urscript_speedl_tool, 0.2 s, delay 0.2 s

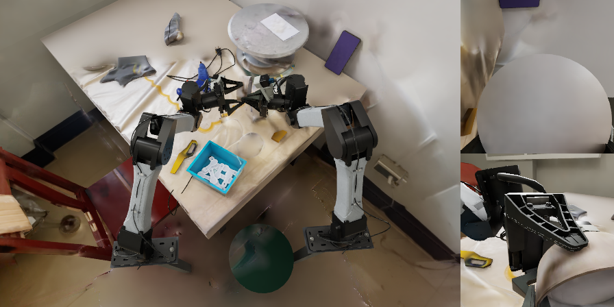R 36 723 601, -97 9 22, 22 -1 98, 4. L 22 723 626, 98 -6 20, -8 -100 6, 89. Camera 870, -2 88 47, 100 2 0

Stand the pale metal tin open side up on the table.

speedl(in_tool([0.004, -0.001, 0.005, -0.01, 0.01, -0.13]), a=5) # right
rq_move(255) # right
speedl(in_tool([-0.003, -0.005, 0.002, 0.01, -0.01, -0.08]), a=5) # left
rq_move(109) # left
